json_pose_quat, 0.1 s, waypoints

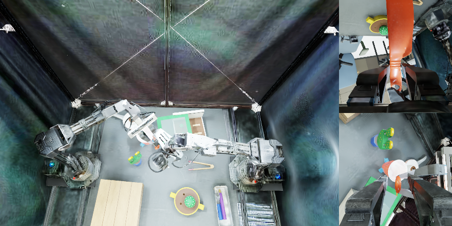R 49 38 329, 9 59 -80, 56 63 53, 29. L 83 46 299, -57 -62 -53, 55 -78 31, 20. Camera -210 -10 1220, 43 -1 -90, 2 -100 2
{"right": {"position": [0.049, 0.038, 0.329], "rotation": [0.050, -0.295, -0.902, -0.312], "gripper": 0.029}, "left": {"position": [0.083, 0.046, 0.299], "rotation": [0.273, 0.854, 0.194, -0.399], "gripper": 0.020}}

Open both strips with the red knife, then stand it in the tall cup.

{"right": {"position": [0.055, 0.036, 0.326], "rotation": [0.048, -0.299, -0.901, -0.310], "gripper": 0.030}, "left": {"position": [0.083, 0.046, 0.298], "rotation": [0.271, 0.854, 0.194, -0.399], "gripper": 0.000}}
